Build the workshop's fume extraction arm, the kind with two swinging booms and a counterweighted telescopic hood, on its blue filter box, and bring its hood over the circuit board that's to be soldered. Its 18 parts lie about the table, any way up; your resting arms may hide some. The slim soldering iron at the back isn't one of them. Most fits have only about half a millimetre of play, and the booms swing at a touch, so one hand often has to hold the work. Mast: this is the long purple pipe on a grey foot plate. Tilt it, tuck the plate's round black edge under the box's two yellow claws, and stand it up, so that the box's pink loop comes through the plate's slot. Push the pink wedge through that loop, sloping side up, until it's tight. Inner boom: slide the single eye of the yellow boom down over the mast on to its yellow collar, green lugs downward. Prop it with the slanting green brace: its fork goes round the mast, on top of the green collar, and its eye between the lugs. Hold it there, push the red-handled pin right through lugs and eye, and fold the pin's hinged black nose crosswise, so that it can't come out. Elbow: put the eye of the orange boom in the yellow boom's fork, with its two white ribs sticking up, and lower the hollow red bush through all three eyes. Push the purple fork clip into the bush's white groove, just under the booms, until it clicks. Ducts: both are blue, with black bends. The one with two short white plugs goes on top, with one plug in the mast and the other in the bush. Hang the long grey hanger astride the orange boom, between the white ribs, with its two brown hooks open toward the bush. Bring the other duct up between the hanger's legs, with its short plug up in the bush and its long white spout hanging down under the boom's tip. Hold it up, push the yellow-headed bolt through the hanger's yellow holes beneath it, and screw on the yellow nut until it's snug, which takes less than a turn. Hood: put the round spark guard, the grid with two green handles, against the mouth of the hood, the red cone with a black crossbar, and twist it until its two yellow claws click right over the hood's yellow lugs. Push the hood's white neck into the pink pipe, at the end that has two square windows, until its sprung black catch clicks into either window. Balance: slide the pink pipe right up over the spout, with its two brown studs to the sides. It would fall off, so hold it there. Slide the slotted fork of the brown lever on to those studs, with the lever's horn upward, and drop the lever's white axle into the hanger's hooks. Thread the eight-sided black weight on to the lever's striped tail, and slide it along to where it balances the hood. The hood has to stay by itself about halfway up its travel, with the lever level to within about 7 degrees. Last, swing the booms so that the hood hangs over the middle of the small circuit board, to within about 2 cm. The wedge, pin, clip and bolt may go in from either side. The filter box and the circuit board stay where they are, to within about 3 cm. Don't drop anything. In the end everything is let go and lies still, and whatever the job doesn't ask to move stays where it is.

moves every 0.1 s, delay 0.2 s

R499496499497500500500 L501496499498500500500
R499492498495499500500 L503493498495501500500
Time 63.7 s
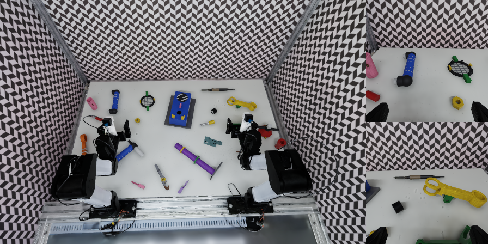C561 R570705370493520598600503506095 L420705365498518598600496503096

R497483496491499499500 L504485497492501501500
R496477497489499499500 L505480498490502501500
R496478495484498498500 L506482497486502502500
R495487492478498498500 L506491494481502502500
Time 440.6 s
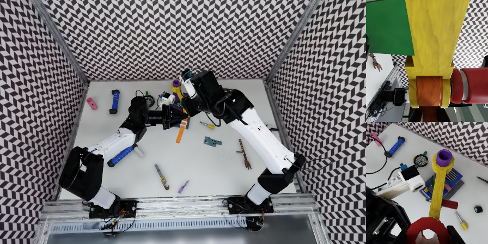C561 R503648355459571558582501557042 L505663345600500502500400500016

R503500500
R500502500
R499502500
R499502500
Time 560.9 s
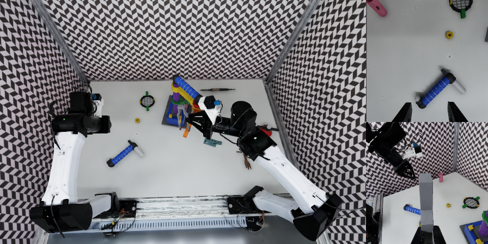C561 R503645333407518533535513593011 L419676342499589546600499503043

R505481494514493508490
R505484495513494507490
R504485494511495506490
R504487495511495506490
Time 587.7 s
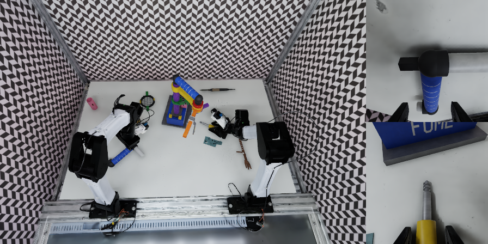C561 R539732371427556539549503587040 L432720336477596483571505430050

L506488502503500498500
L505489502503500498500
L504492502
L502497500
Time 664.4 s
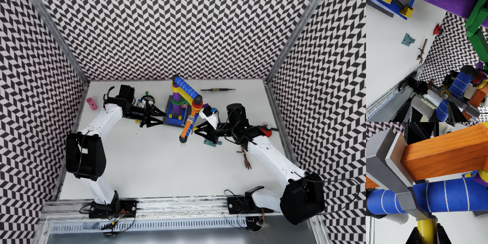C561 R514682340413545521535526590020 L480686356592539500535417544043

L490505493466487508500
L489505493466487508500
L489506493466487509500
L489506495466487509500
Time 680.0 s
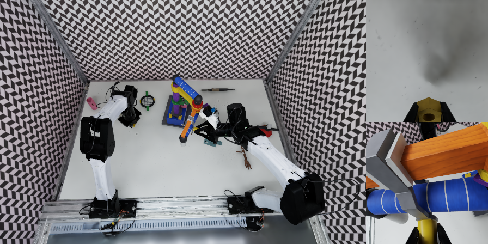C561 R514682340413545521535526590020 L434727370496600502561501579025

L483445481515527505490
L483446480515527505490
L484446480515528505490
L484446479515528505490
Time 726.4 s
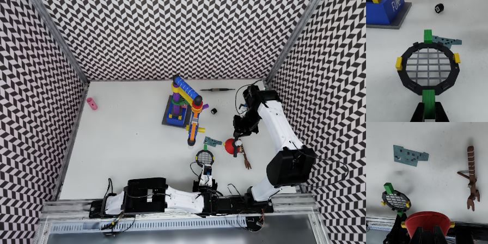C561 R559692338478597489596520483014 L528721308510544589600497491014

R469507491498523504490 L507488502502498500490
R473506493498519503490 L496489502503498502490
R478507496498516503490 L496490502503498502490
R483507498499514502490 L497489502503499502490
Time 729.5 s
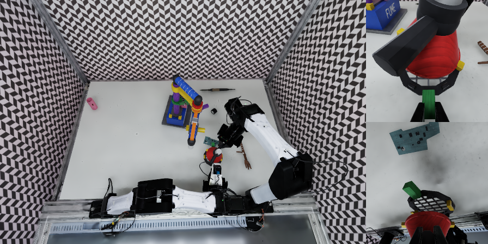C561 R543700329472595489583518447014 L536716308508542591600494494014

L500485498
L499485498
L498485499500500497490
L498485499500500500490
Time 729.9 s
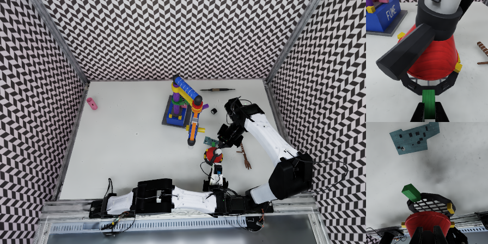C561 R543700329472595489583518447014 L536715308507542591600496494014

L498486499500500503490
L498488499500499507490
L500487499501499508490
L499491499501499510490
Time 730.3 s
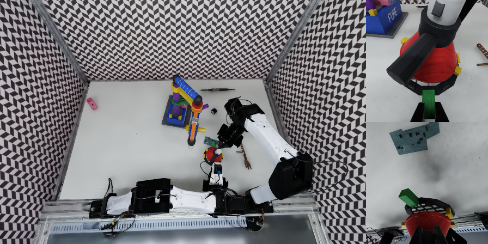C561 R543700329472595489583518447014 L536712308507542591600497494014

L498496500502499511490
L499496500503499510490
L499496500503499511490
L499496501503499511490
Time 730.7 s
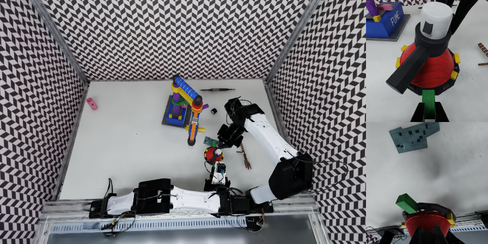C561 R543700329471595488582518446014 L536709307503544590600504495014

L500496501503499511490
L499497501503499508490
L499498501503500506490
L499498501503500503490
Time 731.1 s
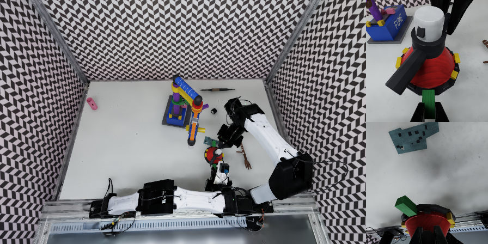C561 R543700329472595488583518446014 L536709307498544590599513496014

L499498501503500503490
L499498501503500503490
L499498501503500503490
L500498501503500502490
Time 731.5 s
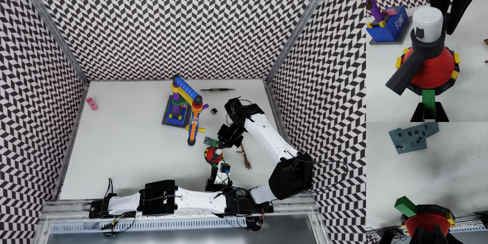C561 R543700329472595488583518446014 L536709307498544590599514496014

L500499501503500502490
hold
hold
L500498501
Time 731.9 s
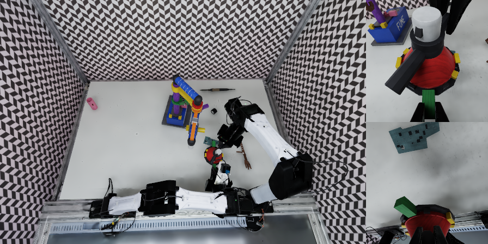C561 R543700329471595488583518446014 L535709307496542590599516496014

L500498501
L500498501
L498498501500505499490
L496498501499509498490
L494497501497513498490
R502501499 L497493501493514496490
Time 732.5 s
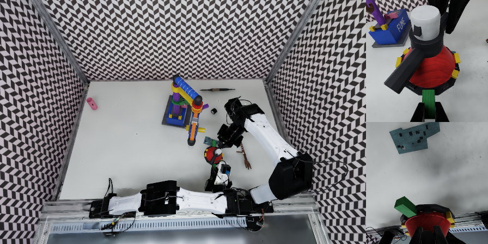C561 R543700329471595488583518447014 L535709308496541591598517496014

R505501499 L500493501492515495490
R506502499500500497490 L503494501491516495490
R506502499500500497490 L503495501491516496490
R506502500 L503496502491517497490
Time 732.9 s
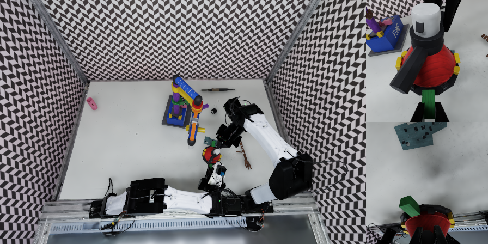C561 R541699329469594488582521447014 L531709308509539591596521482014

R506502501 L503496503492517497490
R505501501 L502496503492518498490
R505501501 L502496503492518498490
R505501501 L501496503493519499490
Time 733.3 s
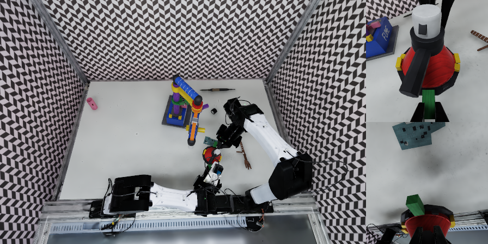C561 R541699329469594488582520446014 L530708308521543588593520468014

R504501500501496498490 L500496503494520501490
R503501499502494498490 L499496502494521502490
R502501498501494498490 L499497501494522502490
R502501497500494499490 L499497501494522501490
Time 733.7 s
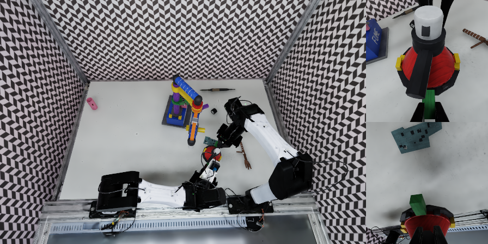C561 R542699330469594489580519443014 L528708309530546584589518458014

R502500498 L499497501496516500490
L501498501497512499490
R501500498 L502498499497509499490
R500500498 L501498498497508499490
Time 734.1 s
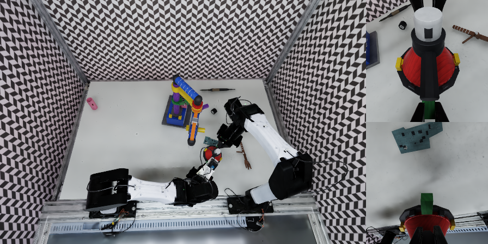C561 R542700330470595489582519446014 L527707310542549576581519444014

R499500497 L501498497497508499490
R499500497 L501498497497508499490
R500500498 L501498497497507499490
L502498497497505499490
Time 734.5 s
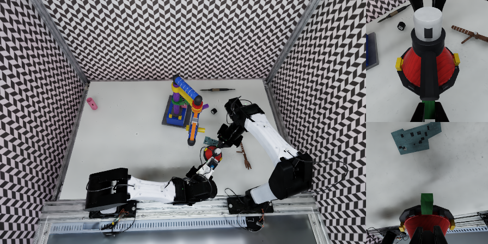C561 R542700330470595489582519445014 L527707311543549576580519443014

L503498497498505499490
L503498497498504499490
R499499499501497500490 L503499497499503499490
L503499498
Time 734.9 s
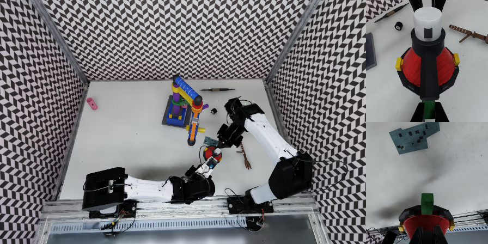C561 R543700329471595488581518445014 L527707311546550573578517440014

L502499498
L502499499
L501499499
L501500500
L500500500499501500514
L501500500499501500514
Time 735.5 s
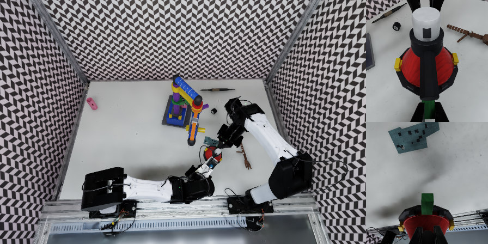C561 R543700329471595488582518445014 L527707310547551572577517438014

L499500501500499500512
R499499502498508500490 L496500504500496499500
R499499502498511500490 L495499506501494498500
R499499502498511500490 L495499506501494498500
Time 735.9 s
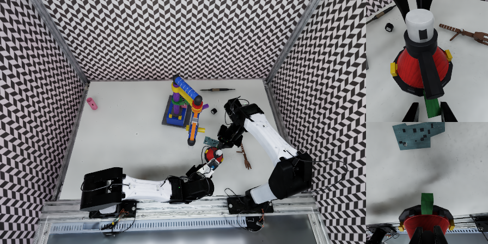C561 R543700329472595487587520455014 L529707308551552569573517433027

R499499502498511500490 L495499506501494499500
R498499502498510500490 L495499506501494499500
R498499501498508501490 L496499505501495499500
R498499501498507501490 L497499504501497500500
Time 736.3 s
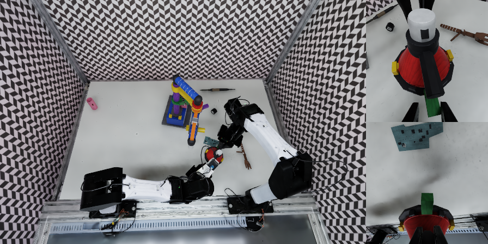C561 R543700329472595487586519453014 L528707309550552569574516435027

R498499500499505501490 L499500503
R497499499499503501490
R497499500
R498499500
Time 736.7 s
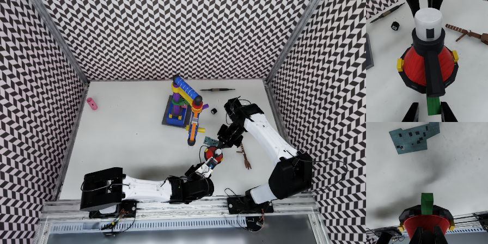C561 R543700329473595488584518448014 L527707310547551572576517437027

R498499500 L502500500
R497499499 L502500500
R497499499 L502500499
R498499499 L502500499
R498499499 L502500499
R498499499 L502500499
R498499499 L501498495
R498499499 L499496491
R498499499 L495493486
R498499499 L492490482
L479491484499496499500
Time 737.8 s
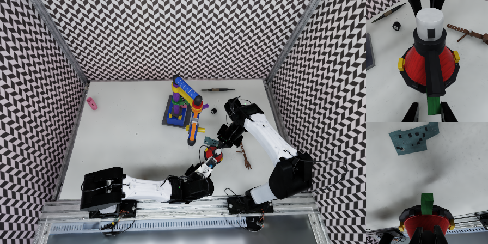C561 R543700329473595488583517447014 L527707310547551572577517438027

L467494488499490499500
R501500502 L455498497499484500500
R499499503 L453502500498482501500
R497499503 L457505500497484501500
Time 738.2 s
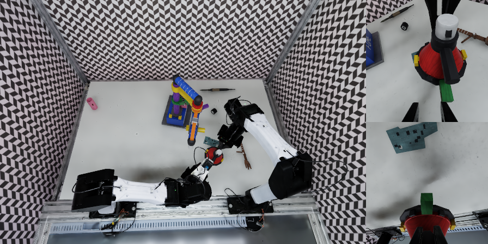C561 R543700329473596487584516448014 L521702308543549576581516444027

R497499502 L457505503498485501500
R497499502 L455504507498485501500
R497499502 L455503509498484501500
R497499502 L455502513498483500526
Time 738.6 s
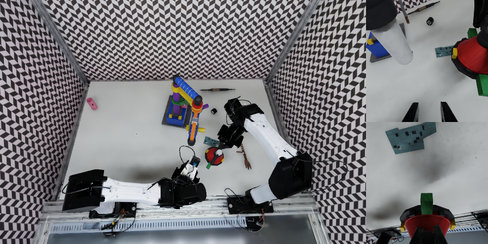C561 R544700329474596487584516448014 L508701311529548583591515460027

R497499502 L454503515499483501526
R498499502 L454503515499484501514
R498499501 L454504515499484501500
L455505516498484501500
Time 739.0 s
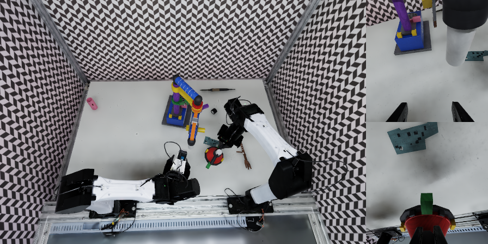C561 R543700329473595488584517448014 L495699317513546588597512479052

L457506516498485501500
L457508516498485501500
L457509516498485501500
L460510515498485501500
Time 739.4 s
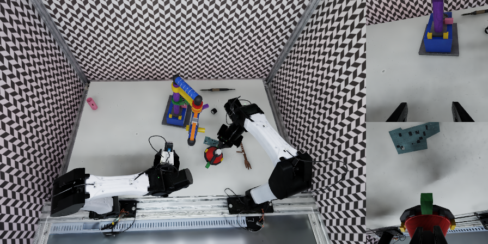C561 R543700329472595488583518447014 L482697324497545589599510498052

L461512515497485501500
L461513515497485501500
L462513514497486500500
L463514515497486500500
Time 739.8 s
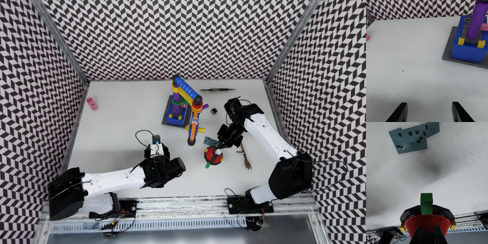C561 R543700329472595488583518447014 L468698331480544587598509518052

L466514515497486499500
L468514516497487498500
L469517517497487498500
L470520518496487499500
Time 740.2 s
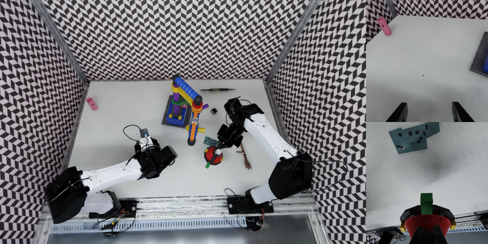C561 R543700329472595488583518447014 L454700338463544582592508538052

L472522519495488499500
L473522520495489499500
L474521521496490498500
L476520523496490497500
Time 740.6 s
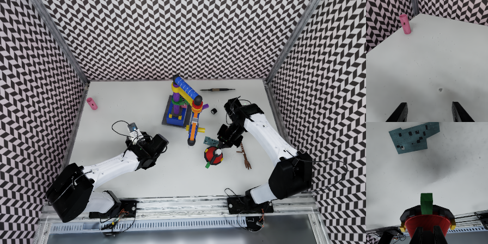C561 R543700329472595488583518447014 L441702345448543573583506556052

L488518517495495497500
L490517520496496496500
L489514525497495495500
L482515530497492495500
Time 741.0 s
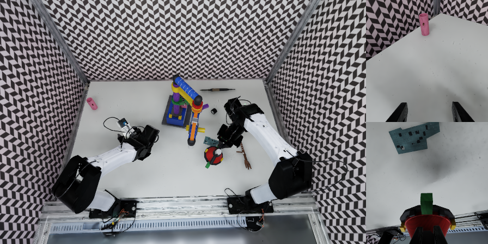C561 R543700329472595488583518447014 L429706350436543564573506568052

L489514524497495495500
L491514525497496495500
L489515527497496495500
L483517533497494495500
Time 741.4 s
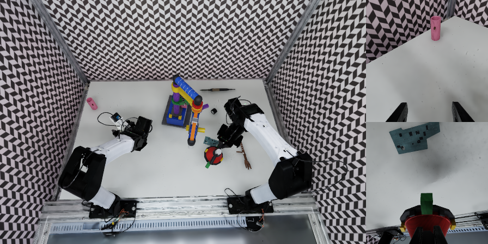C561 R543700329472595488583518447014 L419708357428543555563504578052

L489516526497496495500
L491517527497497495500
L491517529497497495500
L485519534497495495500
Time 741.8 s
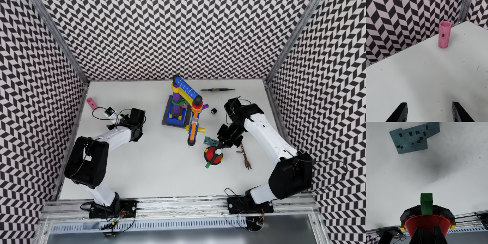C561 R543700329472595488583518447014 L410710365423543547553503585052

L490519527497497495500
L491520527497497495500
L491521529497497494500
L486523534497495494500
